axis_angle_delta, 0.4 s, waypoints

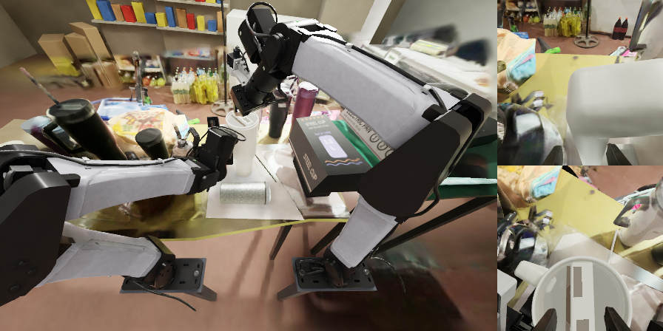R 371 19 299, 51 35 -78, 58 -81 2, 42. L 355 111 163, 91 14 -40, 14 -99 -3, 37. Camera -80 9 567, 65 -1 -76, -1 -100 1

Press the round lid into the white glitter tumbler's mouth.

right position: -2.0 -2.0 4.0; rotation: -0.14 0.92 0.38 2.7; gripper: 4.2
left position: 0.5 -0.3 2.5; rotation: -0.60 -0.79 0.16 6.8; gripper: 3.9
